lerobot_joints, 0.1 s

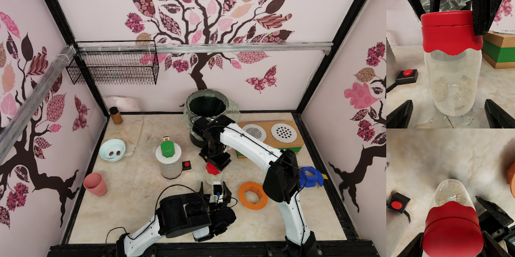R joints 41 125 119 -86 0 85, 309 -27 143, -2 -1 -100, -70 -72 2, 67. L joints -74 132 46 67 -74 -15, 263 -24 55, 100 2 -6, 1 -100 -5, 91. Camera -132 62 905, 65 0 -76, -2 -100 -1
{"right_j1.pos": 41.3, "right_j2.pos": 124.9, "right_j3.pos": 119.4, "right_j4.pos": -85.8, "right_j5.pos": 0.1, "right_j6.pos": 85.4, "right_grip.pos": 73, "left_j1.pos": -74.5, "left_j2.pos": 131.5, "left_j3.pos": 46.5, "left_j4.pos": 67.5, "left_j5.pos": -74.4, "left_j6.pos": -14.8, "left_grip.pos": 100}

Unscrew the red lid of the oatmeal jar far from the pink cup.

{"right_j1.pos": 41.3, "right_j2.pos": 124.9, "right_j3.pos": 119.4, "right_j4.pos": -85.8, "right_j5.pos": 0.1, "right_j6.pos": 85.4, "right_grip.pos": 28, "left_j1.pos": -72.4, "left_j2.pos": 132.6, "left_j3.pos": 47.7, "left_j4.pos": 70.8, "left_j5.pos": -71.0, "left_j6.pos": -12.9, "left_grip.pos": 100}
